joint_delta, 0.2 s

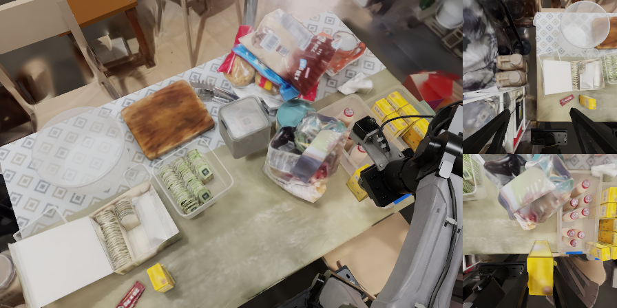R joints -59 70 77 -83 -14 -57, 155 -407 221, 33 -5 -94, 0 -100 5, 30. L joints 13 78 100 -84 6 12, 280 291 306, 47 1 -88, 1 -100 -1, 92. Camera 76 -56 828, 38 -21 -90, -48 -88 0

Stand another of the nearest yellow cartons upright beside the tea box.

R580430472504512594489
